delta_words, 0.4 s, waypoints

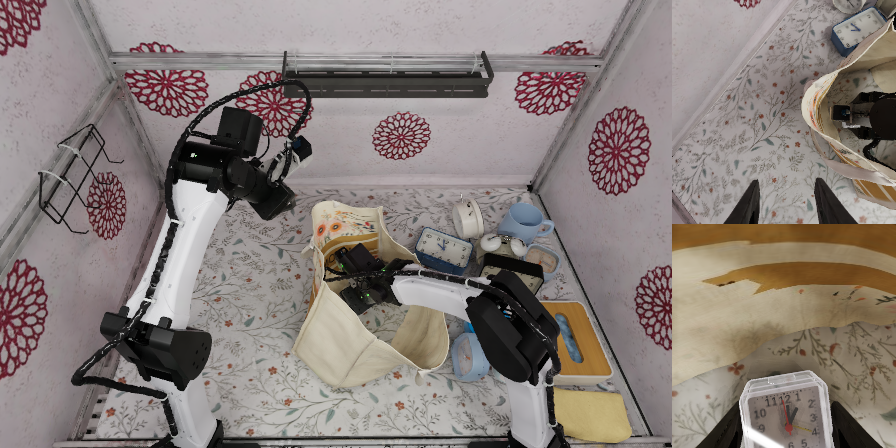R 62 860 487, -16 90 41, 82 -11 56, 61. L -100 557 529, 35 80 49, 64 18 -75, 41. Camera 891, 0 77 64, 100 0 0

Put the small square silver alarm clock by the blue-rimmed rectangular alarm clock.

R right 2 down 11 tipnear 1 close 20 L right 0 tipaway 0 open 1
